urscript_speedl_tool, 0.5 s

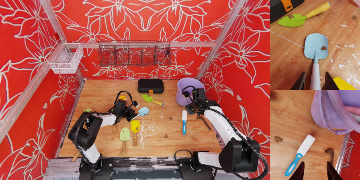R 387 732 447, 15 87 46, 91 -31 29, 41. L -4 826 464, 65 63 42, 56 -1 -83, 35. Camera 894, 0 77 64, 100 0 0

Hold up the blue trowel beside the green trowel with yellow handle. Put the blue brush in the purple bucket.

speedl(in_tool([-0.115, -0.074, 0.024, -0.17, 0.09, 0.43]), a=5) # right
rq_move(139) # right
speedl(in_tool([0.000, 0.000, 0.000, 0.00, 0.00, 0.00]), a=5) # left
rq_move(161) # left
